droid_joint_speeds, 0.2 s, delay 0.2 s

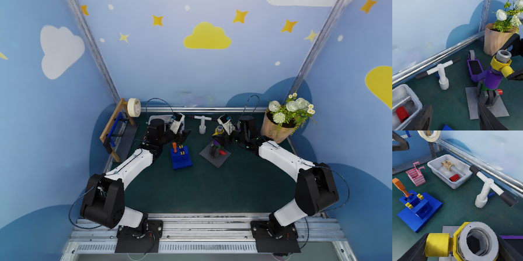R joints 23 90 65 -6 -23 -13, 400 -65 218, 58 67 -47, 76 -65 0, 69. L joints -17 82 54 10 25 7, 402 106 254, 70 -66 -27, -68 -73 0, 57. Camera -142 54 870, 65 0 -76, 0 -100 0

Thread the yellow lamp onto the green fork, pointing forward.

[0.01, 0.01, -0.06, 0.06, 0.00, -0.01, 0.34, 0.00, 0.00, 0.00, 0.00, 0.00, 0.00, 0.38]
